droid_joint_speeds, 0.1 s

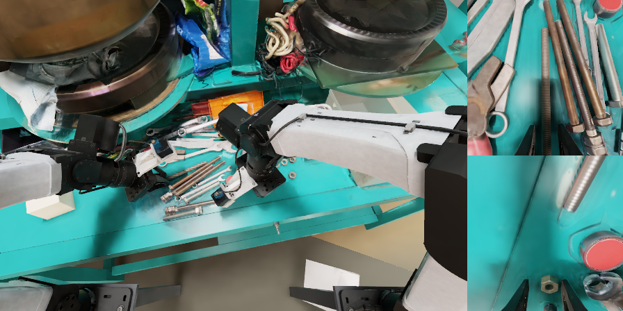R joints 45 116 80 -56 0 -79, 257 -52 16, -2 -2 -100, 83 56 -2, 36. L joints -10 88 36 -16 28 47, 273 183 16, 24 -52 -82, -89 -45 2, 25. Camera 53 2 551, 47 1 -88, 1 -100 0

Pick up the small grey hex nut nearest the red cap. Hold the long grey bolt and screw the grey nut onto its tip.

[-0.01, 0.00, 0.00, 0.00, 0.00, -0.01, 0.62, 0.00, -0.01, -0.02, 0.00, 0.00, 0.00, 0.74]
